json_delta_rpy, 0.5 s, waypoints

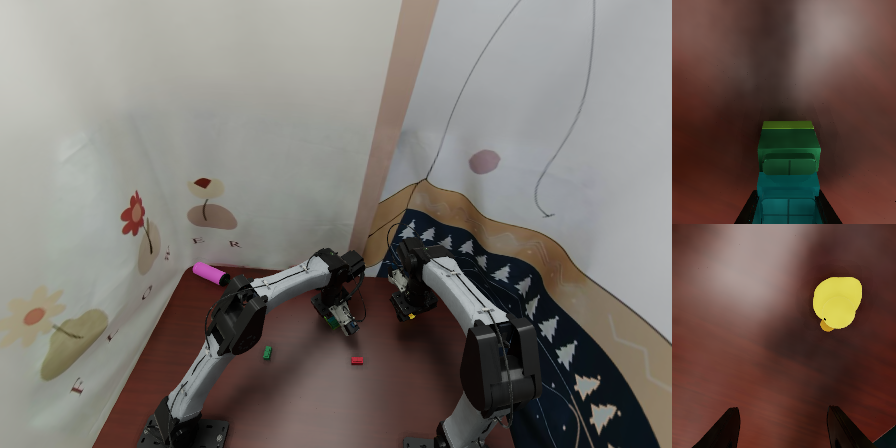R 300 -232 117, -1 -1 -100, 46 -89 0, 55. L 326 -14 40, -1 1 -100, -64 77 2, 30. Camera -94 -54 865, 69 5 -72, 7 -100 1

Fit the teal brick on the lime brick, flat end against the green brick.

{"right": {"position": {"x": 0.3, "y": 0.1, "z": 0.1}}, "left": {"position": {"x": -10.1, "y": 6.2, "z": -28.0}, "rotation": {"roll": 3.2, "pitch": 3.4, "yaw": 0.1}, "grip": 0.19}}
